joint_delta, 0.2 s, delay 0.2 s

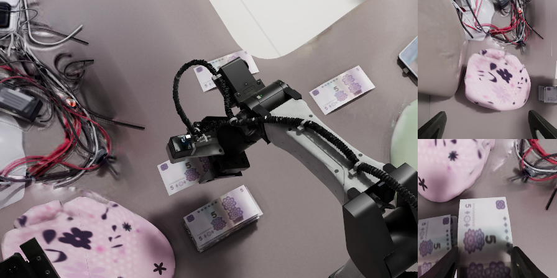R joints 3 100 72 -52 -38 -72, 338 -75 113, 10 62 -78, 98 -19 -2, 63. L joints 13 78 99 -83 7 10, 283 245 305, 48 -2 -88, 1 -100 2, 94. Camera 113 32 950, 29 -17 -94, -50 -87 0

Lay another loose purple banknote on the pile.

R499327267543493431495 L500500500500500500501
